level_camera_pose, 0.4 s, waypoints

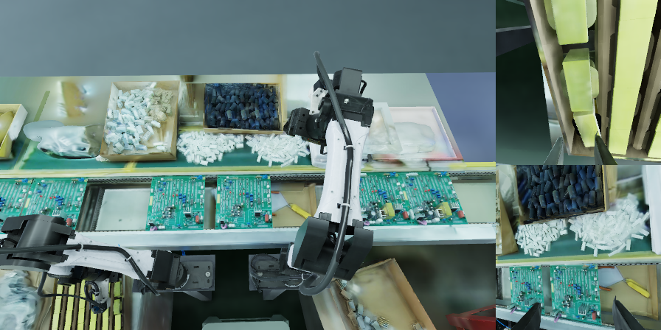R 135 611 437, -32 83 46, 92 38 -5, 59. L -428 1025 142, 7 100 6, -99 7 -8, 24. Camera 872, 1 88 48, 100 -1 0
R534653359468583546592538495059 L393756286507600506401507492024

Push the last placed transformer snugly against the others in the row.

R534653359468583546592538495060 L391756285505600500402505479024
